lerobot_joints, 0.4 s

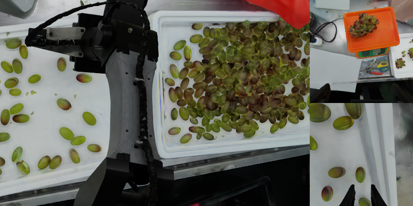R joints -15 138 105 -54 -8 -99, 457 -314 51, 9 11 -99, 99 -11 8, 26. L joints 13 78 99 -84 7 11, 275 254 385, 47 -1 -88, 0 -100 2, 93. Camera 377 -51 1054, -4 -38 -92, -4 -92 39
{"right_j1.pos": -15.1, "right_j2.pos": 137.8, "right_j3.pos": 104.9, "right_j4.pos": -53.7, "right_j5.pos": -7.5, "right_j6.pos": -99.2, "right_grip.pos": 28, "left_j1.pos": 13.2, "left_j2.pos": 77.5, "left_j3.pos": 99.0, "left_j4.pos": -84.4, "left_j5.pos": 6.8, "left_j6.pos": 11.0, "left_grip.pos": 100}

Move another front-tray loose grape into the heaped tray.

{"right_j1.pos": -14.8, "right_j2.pos": 138.0, "right_j3.pos": 104.2, "right_j4.pos": -53.7, "right_j5.pos": -8.4, "right_j6.pos": -99.9, "right_grip.pos": 28, "left_j1.pos": 13.2, "left_j2.pos": 77.5, "left_j3.pos": 99.0, "left_j4.pos": -84.4, "left_j5.pos": 6.7, "left_j6.pos": 11.0, "left_grip.pos": 100}
